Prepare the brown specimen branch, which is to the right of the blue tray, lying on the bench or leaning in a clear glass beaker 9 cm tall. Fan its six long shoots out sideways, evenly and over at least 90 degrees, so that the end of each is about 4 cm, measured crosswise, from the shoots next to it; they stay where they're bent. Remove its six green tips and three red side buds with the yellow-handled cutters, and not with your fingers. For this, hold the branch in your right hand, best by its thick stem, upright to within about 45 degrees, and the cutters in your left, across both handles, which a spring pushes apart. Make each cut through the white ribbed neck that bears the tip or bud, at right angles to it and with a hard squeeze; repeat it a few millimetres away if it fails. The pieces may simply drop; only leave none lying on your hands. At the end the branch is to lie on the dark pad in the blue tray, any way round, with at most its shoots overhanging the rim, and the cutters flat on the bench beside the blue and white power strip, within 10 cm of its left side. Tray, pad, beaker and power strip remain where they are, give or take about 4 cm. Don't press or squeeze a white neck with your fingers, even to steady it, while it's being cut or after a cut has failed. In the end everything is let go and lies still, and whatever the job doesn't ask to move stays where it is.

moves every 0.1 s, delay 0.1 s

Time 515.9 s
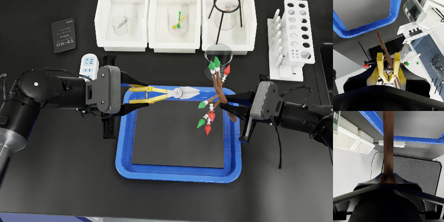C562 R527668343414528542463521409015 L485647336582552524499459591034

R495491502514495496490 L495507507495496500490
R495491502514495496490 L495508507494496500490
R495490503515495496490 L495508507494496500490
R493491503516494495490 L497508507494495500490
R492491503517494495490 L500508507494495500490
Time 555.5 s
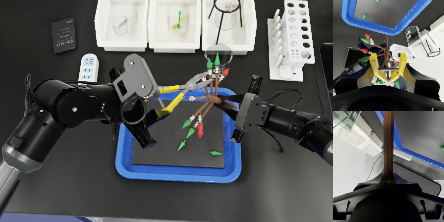C562 R525675347420531552465547419015 L493642329563568538457490590053

R500494501 L498504498
R500494501 L498504498
R500493501 L493504496499500502505
R500492501 L488504494499500503505
R500491501501500503490 L481505490499500504500
R499490501502500503490 L476507489498500504500
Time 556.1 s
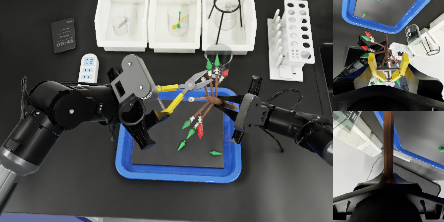C562 R525676347420531552465547419015 L492641328563567539457489590059

R501486501502500504490 L467511487500502504500
R503483502502500504490 L462515485501503504500
R505480502502501505490 L460517482502505503500
R505482502501501504490 L474515487500504502500
R506483501498501505490 L479518490502507501500
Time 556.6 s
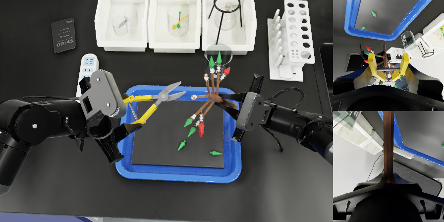C562 R526673347420528552464547419015 L478642323562567541460482590059

R508482500496502506490 L479523492503510500500
R508483498491503508490 L486526505505516499500
R508485497486504509490 L497525518506520498500
R507487496483505510490 L503523528508520495500
R508489496481506510490 L503524532508520493500
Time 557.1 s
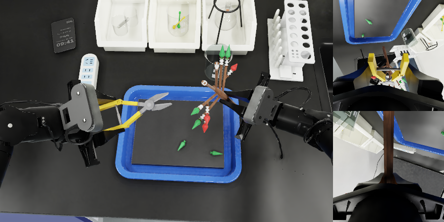C562 R528669346419528552457534416015 L471648326569562538476470592059

R505491497482507509490 L511515533507517492500
R503494499483507508490 L519505530505514492500
R502495501489506506490 L519499519502510493500
R501498502492505503490 L523495509499508494500
R501499503495505502490 L525494502496507494500
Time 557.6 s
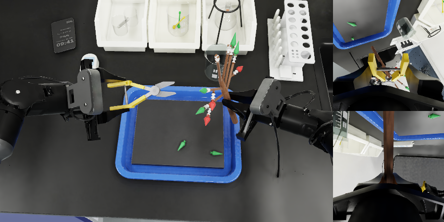C562 R529667345420530551449509415015 L474651339577554533491458590059

R500499503495505502490 L526494500495507494500
R500499503496504501490 L523495499494505494500
R500499503496504502490 L520496498494505495500
R501499503497504501490 L517497497493504495500
R501499503497504501490 L515498496493504495500
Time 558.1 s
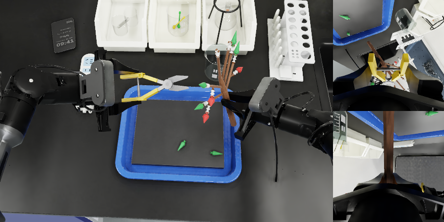C562 R528667345420531552446504416015 L481648342580553530495456590059

R501499503497504501490 L514499495493504495500
R501499503498504501490 L514499494494504496500
R501499503498504501490 L514499494494504496500
R502499503498503501490 L511499493494504496500
R502500502498503501490 L508501493494503496500
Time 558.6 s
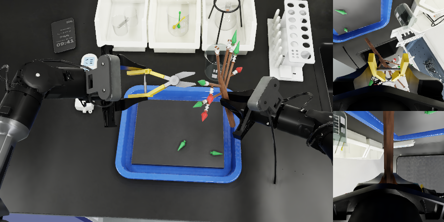C562 R528667345421532553444501417015 L484647343581552529496457590059

R501500502 L506502492494503497500
L506502492494503497500
L506502492494503497500
L506503492494503497500
L506502492495503497500
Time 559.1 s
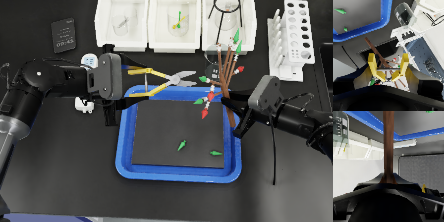C562 R528667346422532554443500418015 L484647343581552528496458591059

L505500493496502497500
L503500496497501498500
L502501497
L501501499
hold
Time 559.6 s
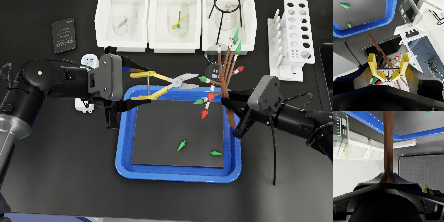C562 R528667346422532554443500418015 L486647342583551524497461592059

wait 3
R500501500 L502498498
R500502500 L505496497
R500502500500499499490 L509496497
R500503499 L510495498501500499500
R500503499 L509495500
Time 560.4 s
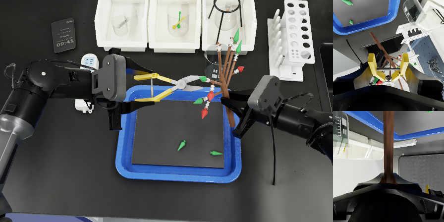C562 R528667346422532555442500418015 L488647340583551522497464593059

R500503500 L505495503
R500504500 L505494504503498500500
R500504499 L506494504502498500500
R500504499500499498490 L507494504
R500504499 L505495503
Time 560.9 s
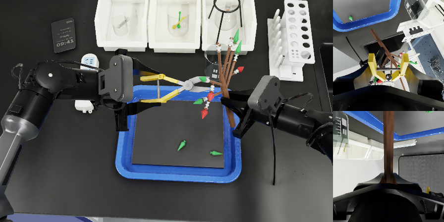C562 R528667346422532554443500418015 L492646339584550522497464593059

R500503500 L502497504503499501500
R500502501 L499497504503499501500
L498497505503499501461
L498497504504499501461
L498497503504499501474
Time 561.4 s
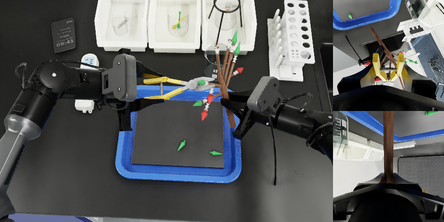C562 R528668345422533554443500418015 L493646339584550522497465594042

L499496503503499501484
L499496502502499500484
L499496501502499500484
L499497501
L499497501
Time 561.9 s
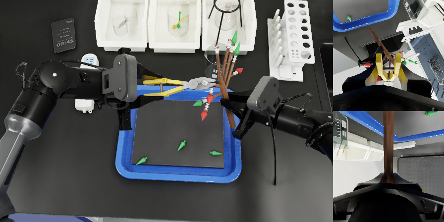C562 R528668345422533553443500418015 L493646340583551523497463593037

L499498501
hold
hold
hold
hold
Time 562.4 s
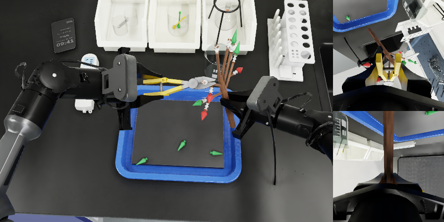C562 R528668345422533553444500417015 L493646340583550523497462593037

hold
hold
hold
hold
hold
L500500499500500500516
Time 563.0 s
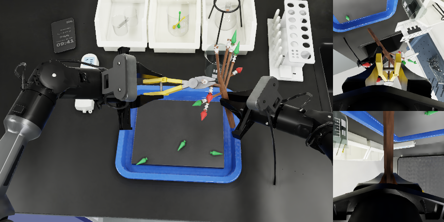C562 R528668345422533553444500417015 L493646340583550524497462592037

L501500499500500500516
L500500499500500500510
L500502500
L500503500
L501502499
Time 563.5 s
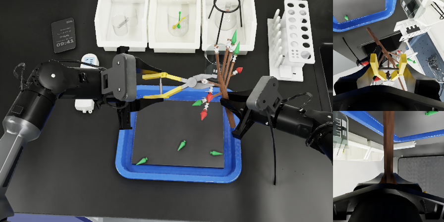C562 R528668346422533554443501418015 L492645340583550525496461592053

L500502500
L495503500499501500505
R500498499 L490504501499501501505
R500497499500500501490 L483506501
R500496499 L477508501
R492492497499500508490 L478507498500501502500
R485488495498500514490 L481505495502500503500
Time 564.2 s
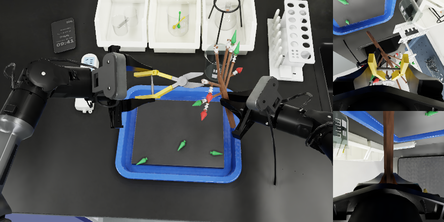C562 R528668346422533554443500418015 L487646342583550525496461592059

R487488495499500513490 L489502494501501503500
R485486494499500515490 L491502493501501503500
R486485494499500516490 L491504494501501504500
R486485494499500516490 L491504494501501504500
R486484496498502518490 L497503496500501505500
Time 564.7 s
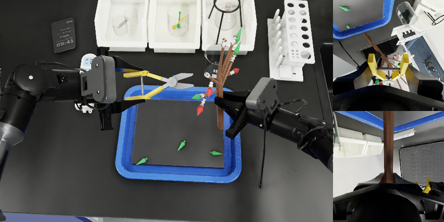C562 R524666345420522556441488420015 L482645341581551528495458591059

R487484498498503521490 L502501498499502506500
R490484499498504521490 L505500500499501506500
R493485500499505519490 L507498500499501505500
R495484499500505517490 L507501501498501504500
R495485498502502512490 L504503502498501503500
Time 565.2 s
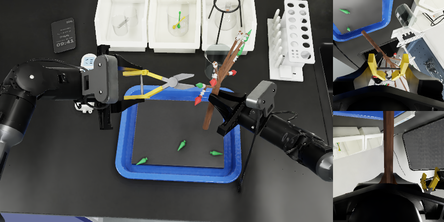C562 R521665347423508563437469428015 L483643340579554529497456590059

R496485496503499508490 L502505502498501503500
R495485494505497505490 L501506501499501503500
R495485493505496504490 L500506501
R495485492505496504490 L500506501
R495485492505496504490 L500505502
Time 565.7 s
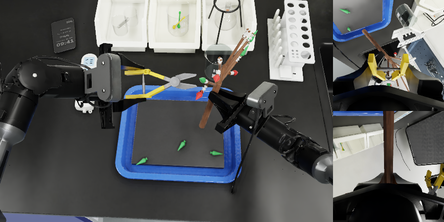C562 R522664348426505567436465431015 L484643340578556529498457590059

R495487493505496503490 L500505501
R496490495504497502490 L500503501
R498493496502498501490
R499496498
R499497499
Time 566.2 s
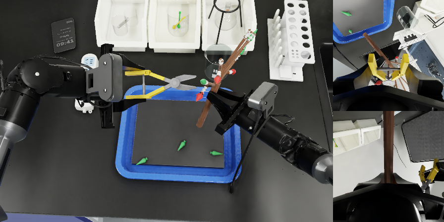C562 R520661346423501564439466428015 L483644341577557528499457590059

hold
hold
hold
hold
hold
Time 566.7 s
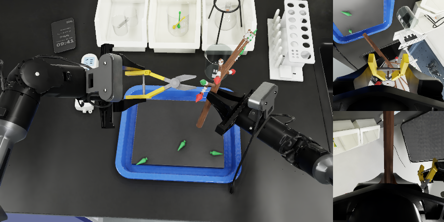C562 R520661346423500564440465428015 L483644341577557528499457590059

R500500501 L505501499
R500501501 L510501499499500499500
R500502500 L513501500
R500503500 L512500502
R500504501 L510499503
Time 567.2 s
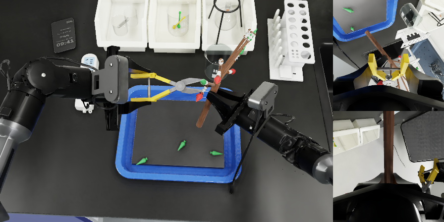C562 R520661346423500564440465428015 L487645339578557526500459591059

R500504501500500499490 L506498504
R500504501 L505498504501498499500
R500505501 L506498504
R500506501 L507499503
R500506501499501498490 L506499503
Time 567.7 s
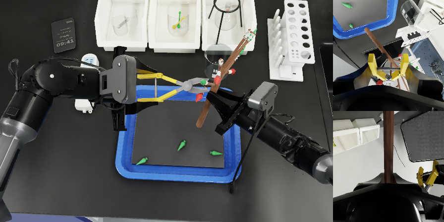C562 R520661346423500564440466428015 L490645339578557526500460591059

R500505500 L503499504
R500505501 L501499504
R501505501 L500500504502499499461
R501504501 L499499504502499499461
R501503501 L499500502502500500475
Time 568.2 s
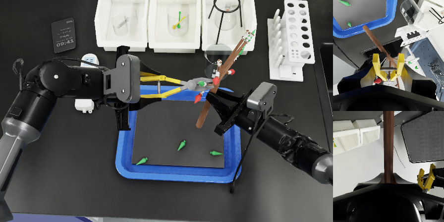C562 R520661346423501564440466428015 L492644339578557526499459591042

R501503501 L500500501501500500484
R501503501 L500500501501500500484
R501503500 L500500501501500500484
R501503500
R501502500
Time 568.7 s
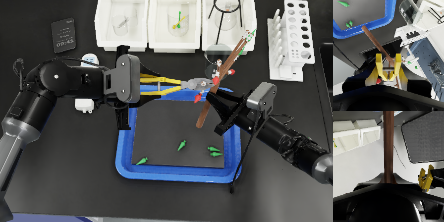C562 R520662346423501564439466428015 L491645340578557527499458591037

hold
hold
hold
hold
L500499500500500499516
L500499500500500499516
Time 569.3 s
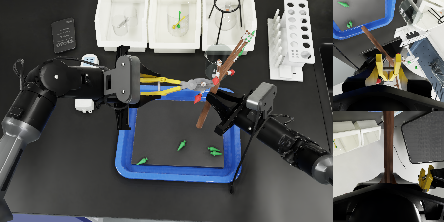C562 R520662346423502564439466428015 L491645340578557527499458591039

L500499500500499500510
hold
hold
hold
hold
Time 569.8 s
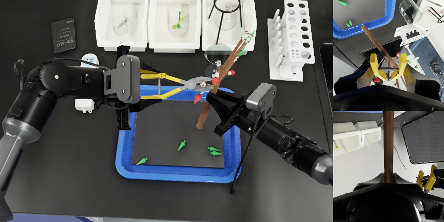C562 R520662346423502564439466428015 L492645340578556527499458591053

R500498500 L494500501500500500505
R500497500501499501490 L489500501501500501505
R500495500 L481501501
R500494500501500502490 L476501500501501502500
R494483491501495504490 L481499499502503502500
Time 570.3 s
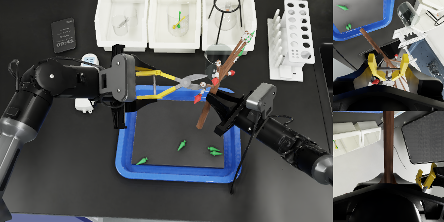C562 R520662346423502564439466428015 L488645341577557529498457590059

R488472482500490506490 L490497499504505501500
R483464475500487507490 L496495499505506501500
R482461470500485507490 L499494500506506500500
R482461468500485506490 L501493501506506500500
R484464468499485505490 L502492502506506500500
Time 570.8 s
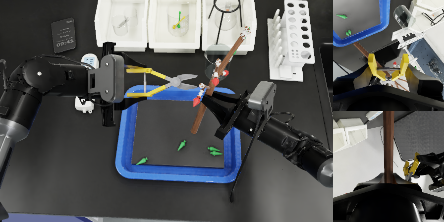C562 R515653339416498555450461422015 L484644342577556529502452588059

R488473476499489503490 L502493502504505500500
R491478479498491502490 L501495502504505500500
R493482482498493501490 L501497502503505500500
R494484485498494501490 L501497501503505500500
R495486488498495501490 L502498501502504500500
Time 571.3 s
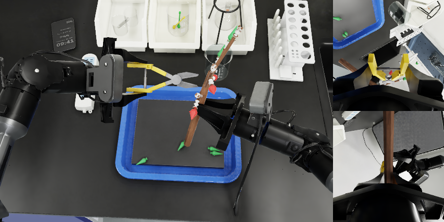C562 R510644328409497541464459416015 L484642343578554530506445583059

R497488492498496501490 L501498501501503500500
R498490494498498501490 L501498500501503499500
R498491496498499501490 L501498500501503499500
R498492498498499501490 L501499500501503499500
R498493499 L501499500
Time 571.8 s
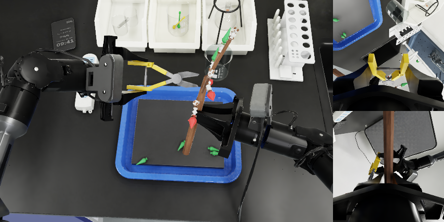C562 R509640323406497534470458414015 L485641344579554530508443581059

R498493500498499501490 L501499501500503500500
R499494502
R500495504
R500497506498502502490
R501497507498503502490
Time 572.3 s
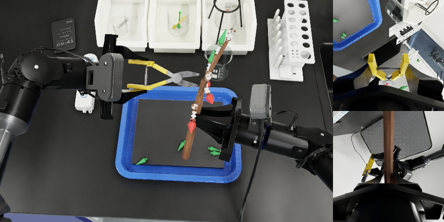C562 R508638320405497531473458413015 L485641344579554529510442581059

R501498508498503501490
R501498508498503501490
R501498508498503501490
R501500508498503501490
R501501506
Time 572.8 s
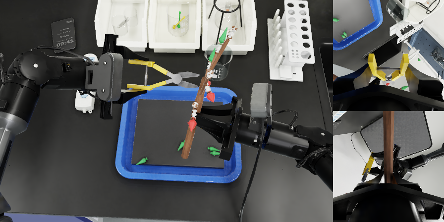C562 R508637321405497532473457414015 L485641344580554528511442581059

R500502504
R500502502
R499502501
R499502501
hold
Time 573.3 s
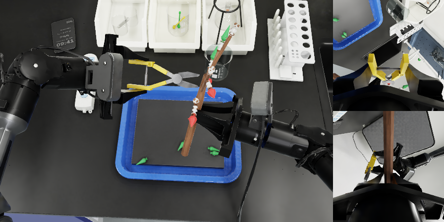C562 R508637322406496533471456415015 L485641344580554528511442581059

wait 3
L504500499
R500501500 L509501499
L512501499
R500502500 L513500499500499499500
R500502500 L512501500
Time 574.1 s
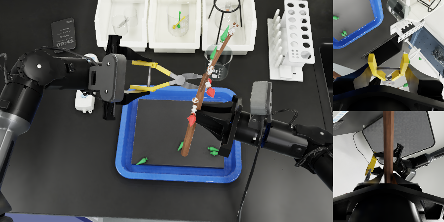C562 R508638322406497533471456415015 L487641343580553527511443581059

L509501501
R500502500 L508502501
R500503500500500499490 L508502501
R500503500 L508502501500499500500
R500503500 L507502501
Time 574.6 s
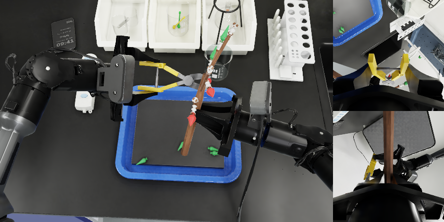C562 R508638322406497534471456415015 L491640342581552527510442581059

R500503500 L504502501
R500502500 L503501502
R500502499 L501501502500498500461
R500502499 L501501502500498500461
R500502500 L501501502500498501475
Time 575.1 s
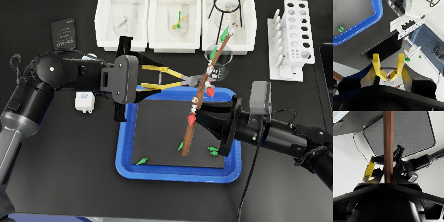C562 R508638323406497534471456415015 L492640342581552527510443581042

L501501501500499501484
L501501501500499500484
L501501500500499500484
hold
hold
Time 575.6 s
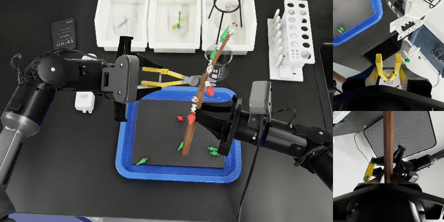C562 R508639323406497534470456415015 L492641343581552527510443581037

R500500498
R500500498
R499500498
R499499498
R499499498
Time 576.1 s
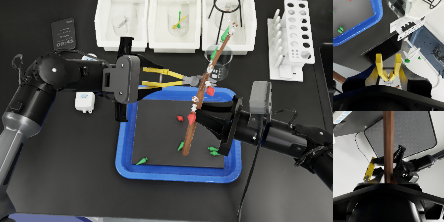C562 R508639323406498534470456416015 L493641343580553527509443582037

R499499498
R499499498
R499499498
R499499498
R500499498
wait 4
L500499501501500500516
L500499501501500500516
L499499501500500500510
R501500502
R501500502
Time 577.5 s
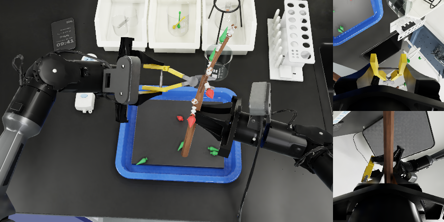C562 R508639322406497533472456415015 L493641342581553527510443582053

R501500502
R501500502
R501499502 L494500501501500501505
R501498502 L489500502501500501505
R501497501 L480500504
R502496501500501501490 L475500504
R500502506499502502490 L477497500506499505500
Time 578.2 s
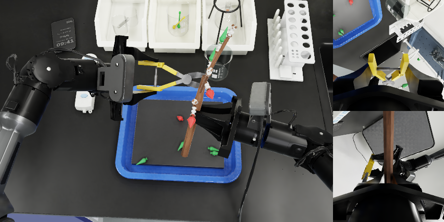C562 R508638322406497533472456415015 L489641344580553529509442581059

R499509512498504503490 L481494496512498509500
R499516517497505504490 L485490492517497512500
R499521521495506504490 L487489494519496513500
R499525522495507503490 L490489495520495513500
R500526522495508503490 L492489496521495512500
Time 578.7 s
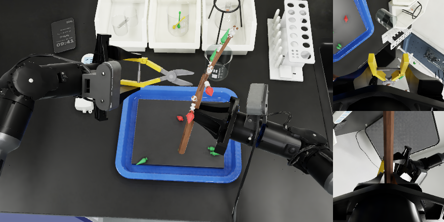C562 R507643326407495537469453417015 L481636343573553543511429570059

R501528521496508501490 L496489498521496511500
R502526519496507500490 L499490500519497509500
R502522516497506500490 L500491502517497507500
R501514510498504500490 L499495504512497506500
R501511507499503499490 L498495504511498505500
